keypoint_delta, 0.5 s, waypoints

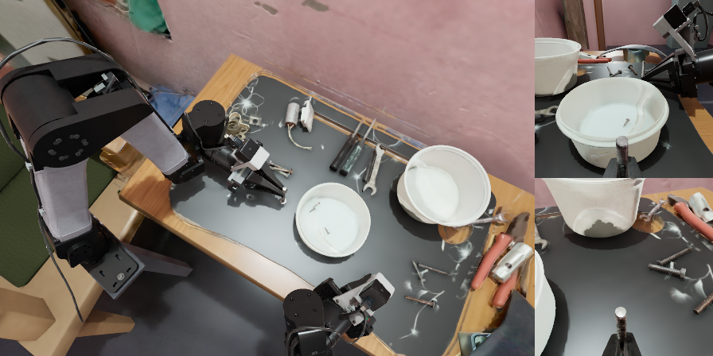R 188 590 15, 74 34 58, 62 -1 -78, 5. L 24 548 180, 83 8 -55, -55 1 -84, 6. Camera 619, 0 94 35, 100 0 0

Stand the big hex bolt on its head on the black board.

R500508500503502493497502501 L499513499502504505495506495
